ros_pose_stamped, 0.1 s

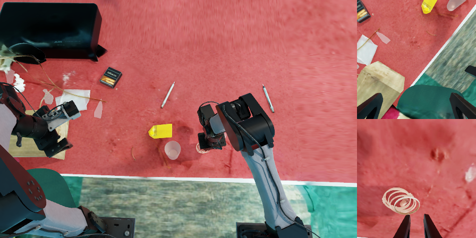R 333 -99 46, 0 -1 -100, 17 -98 1, 20. L 271 384 349, 16 -22 -96, -80 -60 0, 91. Camera 50 21 1105, 35 1 -94, 4 -100 0
right_pose: {position: {x: 0.3326, y: -0.0992, z: 0.0460}, orientation: {x: 0.996, y: 0.088, z: -0.002, w: 0.004}}
right_gripper: {position: 0.0199}
left_pose: {position: {x: 0.2713, y: 0.3836, z: 0.3491}, orientation: {x: 0.886, y: -0.441, z: 0.124, w: 0.065}}
left_gripper: {position: 0.0910}

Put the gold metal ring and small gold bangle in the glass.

right_pose: {position: {x: 0.3331, y: -0.1028, z: 0.0412}, orientation: {x: 0.996, y: 0.087, z: -0.004, w: 0.006}}
right_gripper: {position: 0.0195}
left_pose: {position: {x: 0.2710, y: 0.3841, z: 0.3483}, orientation: {x: 0.887, y: -0.442, z: 0.121, w: 0.064}}
left_gripper: {position: 0.0920}
